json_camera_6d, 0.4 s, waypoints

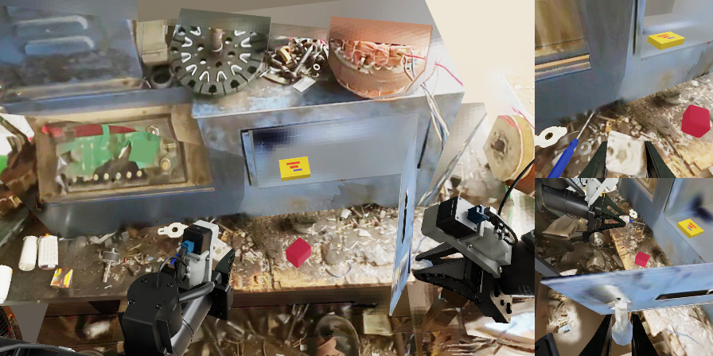R 190 107 551, -73 13 67, 33 -79 51, 18. L -72 116 708, 35 -55 76, 94 24 -25, 34. Camera 712, -8 -57 -82
{"right": {"position": [0.190, 0.107, 0.551], "rotation": [-0.594, -0.600, -0.536, 0.333, -0.790, 0.515], "gripper": 0.018}, "left": {"position": [-0.072, 0.116, 0.708], "rotation": [0.049, -0.802, -0.596, 0.937, 0.244, -0.251], "gripper": 0.034}}

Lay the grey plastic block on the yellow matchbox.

{"right": {"position": [0.192, 0.105, 0.553], "rotation": [-0.599, -0.600, -0.531, 0.341, -0.791, 0.508], "gripper": 0.013}, "left": {"position": [0.050, 0.049, 0.674], "rotation": [-0.078, -0.761, -0.644, 0.996, -0.084, -0.022], "gripper": 0.031}}
